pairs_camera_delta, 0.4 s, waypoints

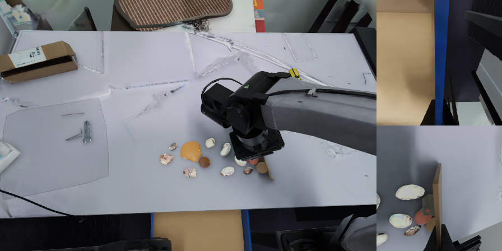R 179 57 540, 39 32 86, 90 -33 -29, 3. L -92 308 553, -5 23 97, -100 1 -5, 7. Camera 560, 4 -42 -91

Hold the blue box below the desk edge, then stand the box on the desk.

R: position x=-62 y=+13 z=-7 rotation rx=-0.9 ry=-10.3 rz=-10.2 grip=-3 | L: position x=+1 y=+0 z=+0 rotation rx=+0.0 ry=+0.1 rz=-0.1 grip=-7
